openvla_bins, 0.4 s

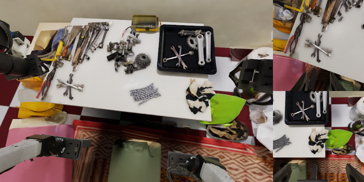R 300 -37 322, 10 -15 98, 99 10 -9, 93. L -364 -76 474, -5 -2 100, 97 -22 4, 40. Camera 618, -6 -32 -94

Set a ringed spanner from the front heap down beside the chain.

128 128 128 128 128 128 255 141 146 195 114 101 33 106
